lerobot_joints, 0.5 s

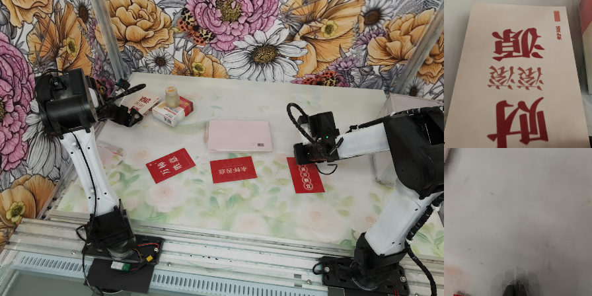R joints 20 99 43 2 0 1, 370 -176 15, 57 19 -80, 32 -95 0, 5. L joints 28 123 76 -9 36 40, 485 447 28, 68 -31 -66, -40 -92 1, 89. Camera -246 20 723, 65 7 -76, 11 -99 0
{"right_j1.pos": 20.4, "right_j2.pos": 98.5, "right_j3.pos": 42.8, "right_j4.pos": 2.3, "right_j5.pos": 0.3, "right_j6.pos": 1.1, "right_grip.pos": 5, "left_j1.pos": 28.3, "left_j2.pos": 123.2, "left_j3.pos": 76.1, "left_j4.pos": -8.7, "left_j5.pos": 36.1, "left_j6.pos": 39.6, "left_grip.pos": 93}

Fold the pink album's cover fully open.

{"right_j1.pos": 21.4, "right_j2.pos": 96.1, "right_j3.pos": 41.2, "right_j4.pos": -0.4, "right_j5.pos": 0.7, "right_j6.pos": 1.4, "right_grip.pos": 5, "left_j1.pos": 28.3, "left_j2.pos": 123.2, "left_j3.pos": 76.1, "left_j4.pos": -8.6, "left_j5.pos": 36.1, "left_j6.pos": 39.6, "left_grip.pos": 88}
